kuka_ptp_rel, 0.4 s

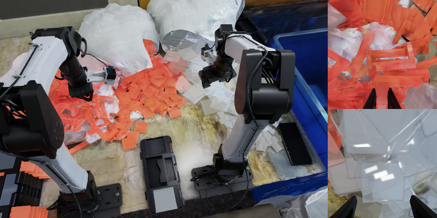R joints -11 100 70 -51 -1 -22, 338 -282 70, 15 -1 -99, 19 -98 3, 79. L joints -5 101 87 -77 2 77, 316 186 135, -3 -3 -100, -99 -14 3, 18. Camera -121 1 739, 49 -9 -87, -19 -98 0

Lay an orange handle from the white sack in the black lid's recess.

R: PTP_REL {A1 -0.10, A2 0.10, A3 -0.44, A4 0.51, A5 -0.02, A6 -0.10}
R: GRIP(80.1)
L: PTP_REL {A1 -0.04, A2 -0.01, A3 -0.01, A4 -0.03, A5 -0.01, A6 0.16}
L: GRIP(4.1)
